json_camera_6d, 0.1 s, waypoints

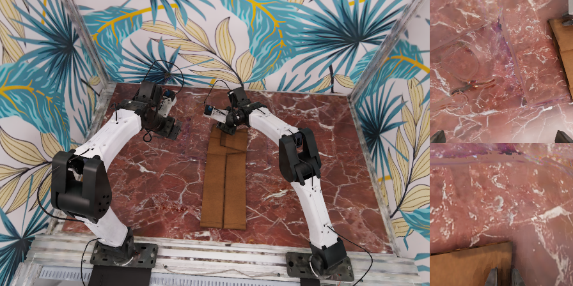R 20 -76 1067, -49 14 86, 28 -91 30, 13. L -171 -56 903, 18 11 98, 92 34 -21, 93. Camera 884, 2 -54 -84
{"right": {"position": [0.020, -0.076, 1.067], "rotation": [-0.825, -0.388, -0.411, 0.277, -0.911, 0.304], "gripper": 0.013}, "left": {"position": [-0.171, -0.056, 0.903], "rotation": [0.355, -0.934, 0.040, 0.918, 0.340, -0.206], "gripper": 0.093}}

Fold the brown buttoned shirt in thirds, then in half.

{"right": {"position": [0.019, -0.076, 1.066], "rotation": [-0.823, -0.392, -0.412, 0.281, -0.910, 0.304], "gripper": 0.006}, "left": {"position": [-0.171, -0.055, 0.903], "rotation": [0.343, -0.938, 0.041, 0.921, 0.327, -0.211], "gripper": 0.094}}
